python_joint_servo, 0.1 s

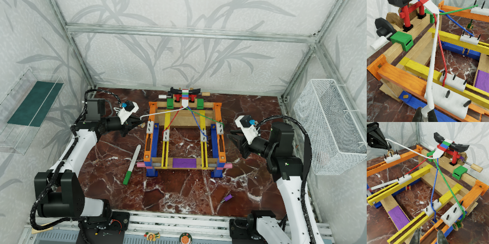R joints 3 52 55 -34 -43 -23, 265 -177 297, 59 72 -37, 77 -64 0, 16. L joints 4 78 60 -25 53 40, 353 186 227, 47 -77 -43, -86 -51 -2, 5. Camera -155 -23 967, 57 3 -82, 6 -100 0
right.servo_j([0.050, 0.915, 0.963, -0.592, -0.748, -0.402])
right.gripper.move(0.016)
left.servo_j([0.071, 1.360, 1.048, -0.435, 0.925, 0.696])
left.gripper.move(0.005)

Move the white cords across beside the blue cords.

left.servo_j([-0.022, 1.278, 1.237, -0.737, 0.713, 0.583])
left.gripper.move(0.002)
